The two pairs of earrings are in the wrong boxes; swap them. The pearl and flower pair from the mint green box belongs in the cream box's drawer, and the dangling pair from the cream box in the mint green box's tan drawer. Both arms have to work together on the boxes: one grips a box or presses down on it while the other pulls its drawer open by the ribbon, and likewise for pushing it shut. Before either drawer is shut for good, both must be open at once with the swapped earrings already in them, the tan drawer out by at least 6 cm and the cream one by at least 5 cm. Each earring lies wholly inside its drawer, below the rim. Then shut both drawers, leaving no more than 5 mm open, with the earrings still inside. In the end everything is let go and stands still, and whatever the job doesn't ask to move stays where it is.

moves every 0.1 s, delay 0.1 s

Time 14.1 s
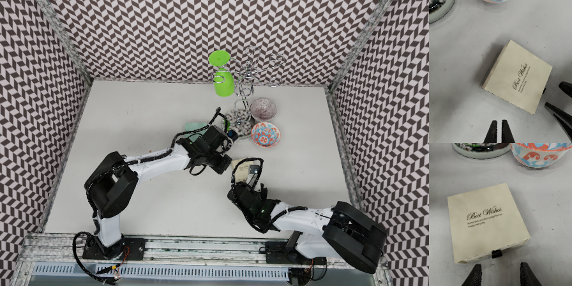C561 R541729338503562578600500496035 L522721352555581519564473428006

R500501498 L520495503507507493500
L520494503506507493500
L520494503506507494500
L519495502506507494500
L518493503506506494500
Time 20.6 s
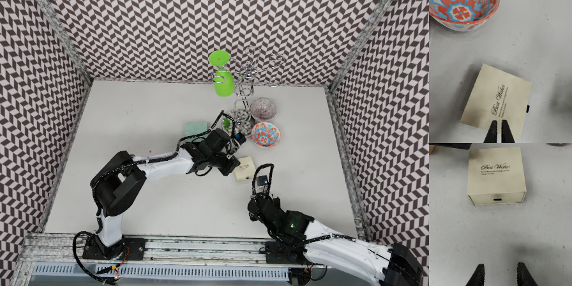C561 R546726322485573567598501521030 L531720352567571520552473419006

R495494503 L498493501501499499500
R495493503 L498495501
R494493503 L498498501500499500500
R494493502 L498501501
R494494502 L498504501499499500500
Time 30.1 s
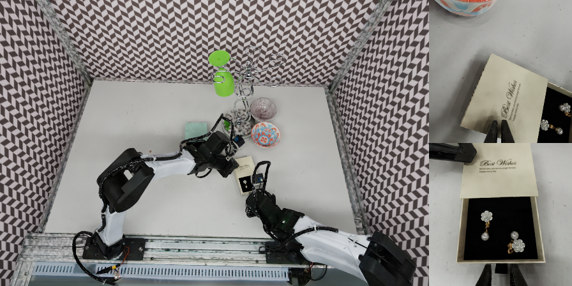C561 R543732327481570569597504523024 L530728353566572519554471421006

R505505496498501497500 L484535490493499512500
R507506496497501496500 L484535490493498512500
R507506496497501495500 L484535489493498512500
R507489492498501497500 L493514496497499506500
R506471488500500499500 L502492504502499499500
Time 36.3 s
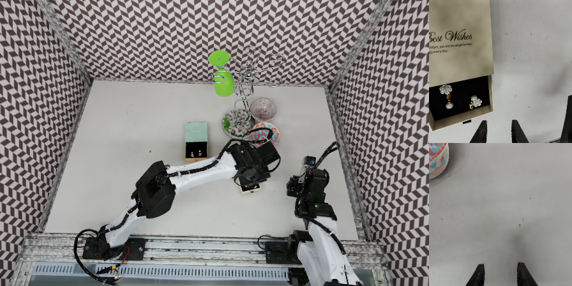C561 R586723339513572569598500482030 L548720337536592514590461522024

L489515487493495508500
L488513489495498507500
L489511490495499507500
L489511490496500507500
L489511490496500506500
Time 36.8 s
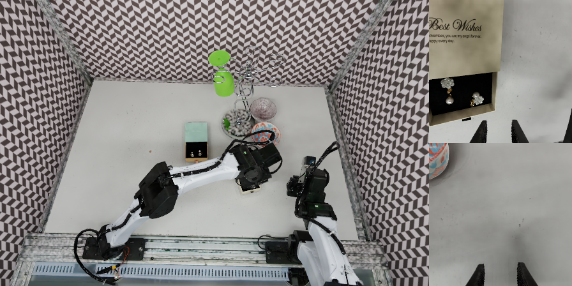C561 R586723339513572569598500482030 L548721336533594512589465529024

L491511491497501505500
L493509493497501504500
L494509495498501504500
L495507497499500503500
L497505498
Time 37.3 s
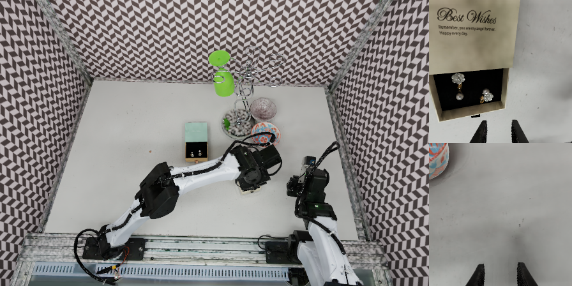C561 R586723339513572569598500482030 L546724334529595510590469529024

L499502500
hold
L501498502
L501498502
L501498502
L501498502
L500498501
L500498501
L500499501
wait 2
L500503505504504505500
L500506509508507510500
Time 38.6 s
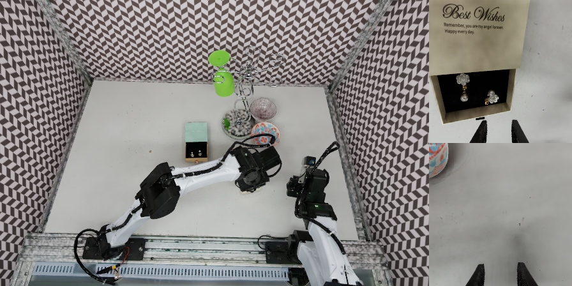C561 R586723339513572568598500482030 L546724334528595510591470529024

L501511510510509513500
L498515507511510514500
L494516503507508512500
L493514502504506509500
L496509503502503505500
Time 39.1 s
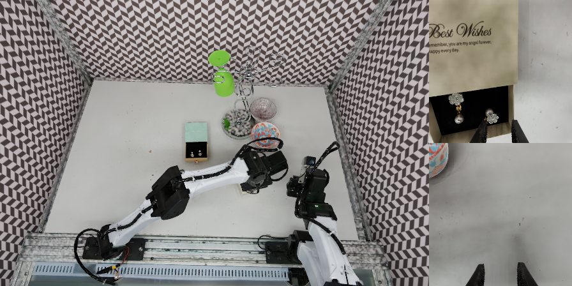C561 R586723339513572568598500482030 L546730336517597517596480519024

L498507504501502503500
L500507503501502502500
L500508503501502502500
L501506503
L501504503
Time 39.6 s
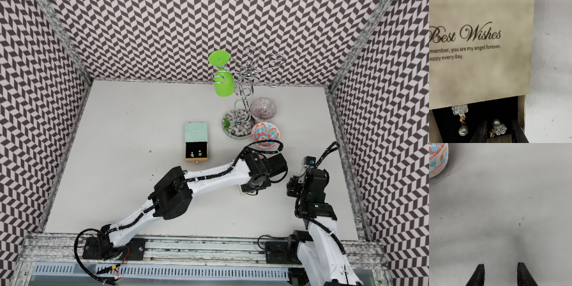C561 R586723339513572568598500482030 L546733336514597517597483519024

L501503502500502501500
L500503500499502501500
L500503500499502501495
L500503500499502501495
L500503500499502501495
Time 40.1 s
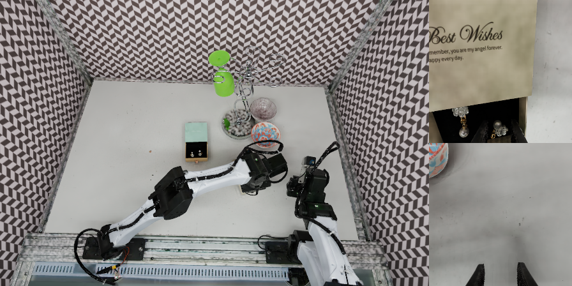C561 R586723339513572568598500482030 L545733336514598517597483519020

L501503501499502501495
L501502501499502500495
L501502501499502500495
L501502501499502500495
L501502500499501500495
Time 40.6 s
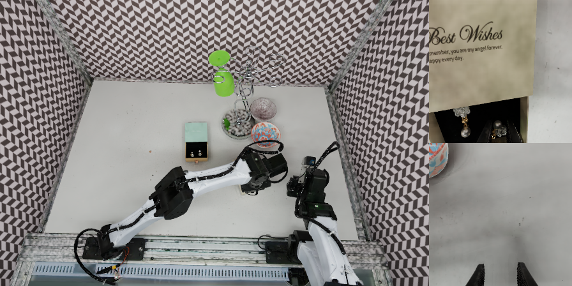C561 R586723339513572568598500482030 L545733336513598517597484517015

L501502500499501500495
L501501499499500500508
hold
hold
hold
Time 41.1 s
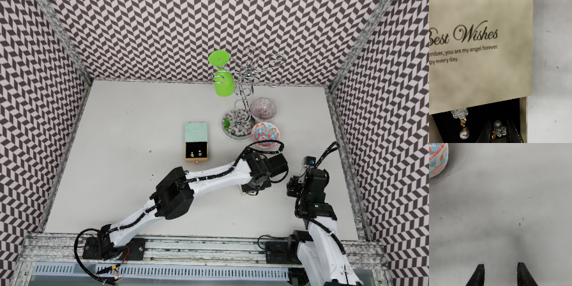C561 R586723339513572568598500482030 L546733336513598516597484517015

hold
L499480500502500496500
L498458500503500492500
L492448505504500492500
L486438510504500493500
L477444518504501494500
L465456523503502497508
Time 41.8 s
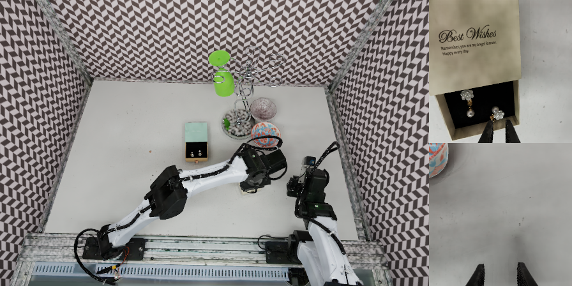C561 R586723339513572568598500482030 L544723337519597517596479516013

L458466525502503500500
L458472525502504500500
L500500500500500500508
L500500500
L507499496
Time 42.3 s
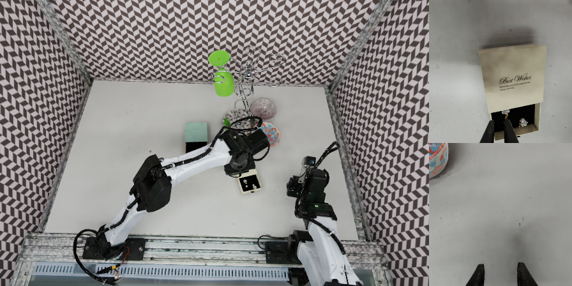C561 R586723339513572568598500482030 L533720345516597516597481517010

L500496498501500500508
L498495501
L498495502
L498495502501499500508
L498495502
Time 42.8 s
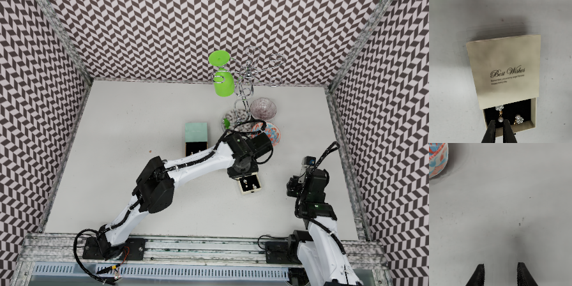C561 R586723339513572568598500482030 L534721344517597515597481516008

L498495502
L499495502502499499508
L499495502
L499495502
L499495502501499499508
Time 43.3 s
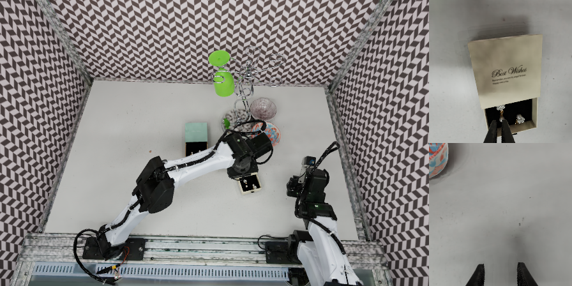C561 R586723339513572568598500482030 L534721344516598515597481516006

L499495501
L499495501
L500495501501500499508
L500495501
L500496501
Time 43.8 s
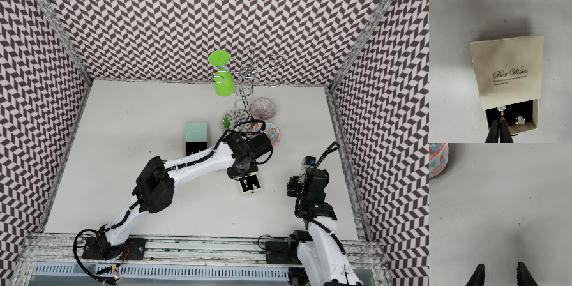C561 R586723339513572568598500482030 L534720344516598515597482516003

L500497500501500500508
hold
hold
L500501499500500500508
hold
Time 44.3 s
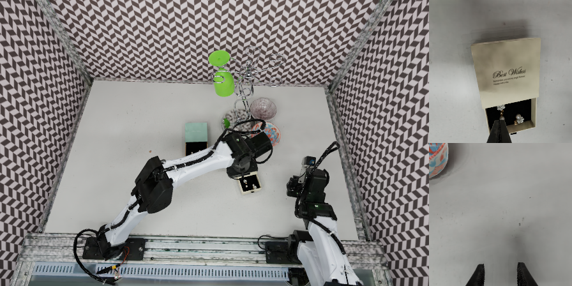C561 R586723339513572568598500482030 L533720344516597516597481516001

hold
L501499500500500500508
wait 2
L510499494502496499521
L518500488503492499521
L517500489503493499513
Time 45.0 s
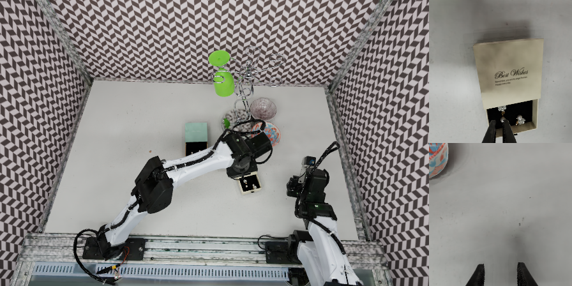C561 R586723339513572568598500482030 L534719344516597518596481520020

L519504486503493500500
L515514487502492502500
L514518490502491503500
L512522490501491504500
L507523491500493505500
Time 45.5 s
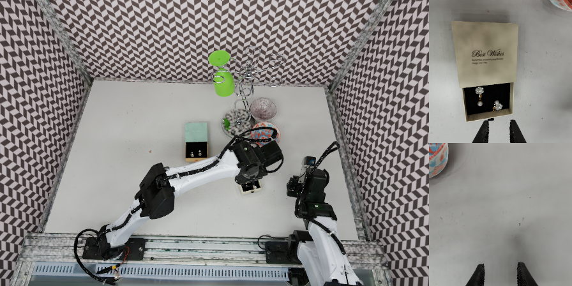C561 R586723339513572568598500482030 L542716339519595525593474527021

L504522493500494505500
L503520494500495505500
L505520494500496504500
L506521492500496504500
L506522491500496505500
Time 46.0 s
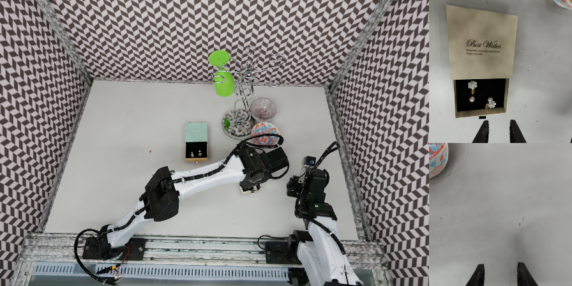C561 R586723339513572568598500482030 L544717337518595527591474532021

L505522493500497505500
L502520495500498505500
L498520497499499506500
L497519498499500505500
L498519497499501505500
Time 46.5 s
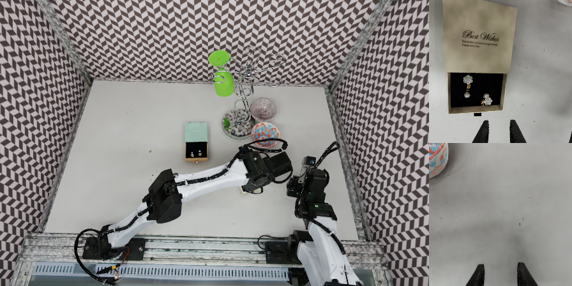C561 R586723339513572568598500482030 L546717336517594529590473535021

L498520497499501505500
L498519497499501505500
L499515497499501504500
L499508498
hold
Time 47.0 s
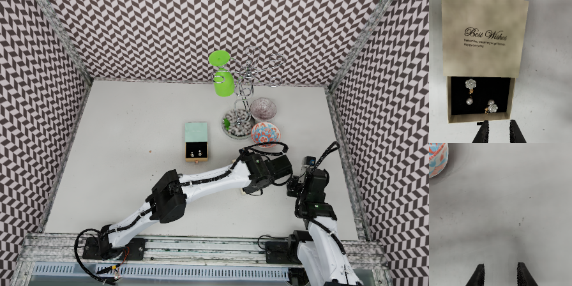C561 R586723339513572568598500482030 L545723335513595528591478535021

L499497500
L499497500
L499497500
L499497500
L499497500
L499497500
L500497500
L500497500
L500497500
L500497500
L501497500
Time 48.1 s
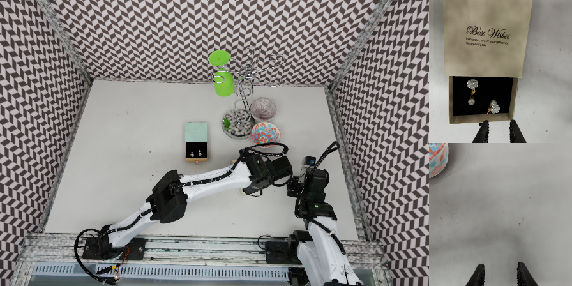C561 R586723339513572568598500482030 L545723335512595528591478535021

L501497500
L501497500
L501497500
L501497500
L501497500
L501505504493499497500
L502511507487498494500
L504517508485498493500
L506521509486498493500
L507524505490499496500
L508528499492501499500
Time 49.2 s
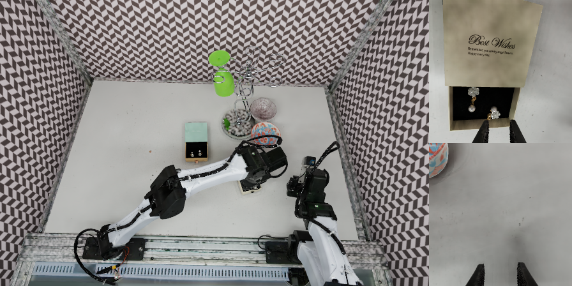C561 R586723339513572568598500482030 L544724339517597518589477540021

L508528495494501500500
L508527496495501501500
L507524497496501501500
L506524498496501501500
L505522497496501500500
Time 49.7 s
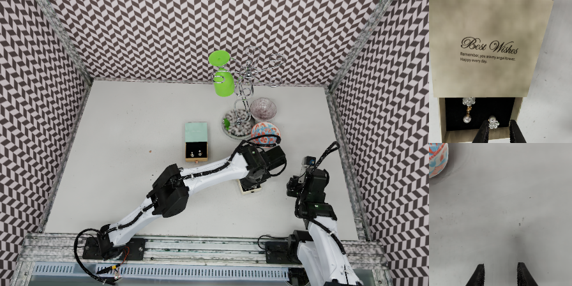C561 R586723339513572568598500482030 L545728338516598515589479540021

L505519497496500500500
L503518496497500501500
L499519494497501504500
L498519493497501504500
L498519493497501504495
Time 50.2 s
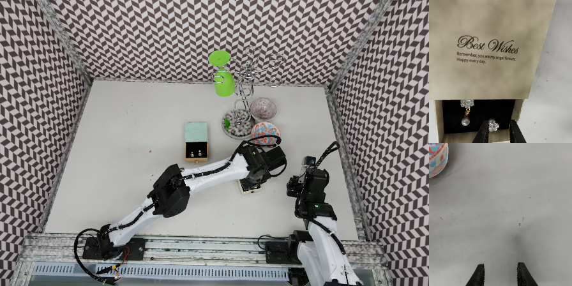C561 R586723339513572568598500482030 L545729338516598515589479540021

L498519495497500504495
L498519497497500504495
L498519497497500504495
L499518498497500503495
L499518498498500503495
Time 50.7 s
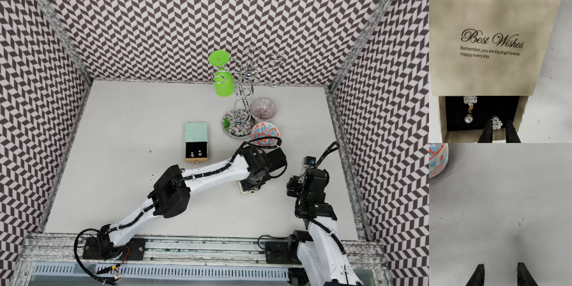C561 R586723339513572568598500482030 L545730337515598514590481539012

L499515498498500502495
L500509498498500501495
L501504499499500500495
L501502499499500500495
L501502499499500499495
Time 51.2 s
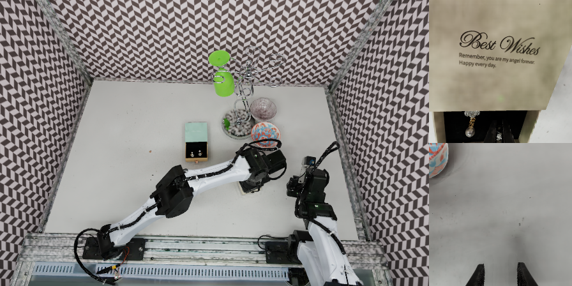C561 R586723339513572568598500482030 L544733337512598513590484540006

L501501499499500499508
hold
hold
hold
hold
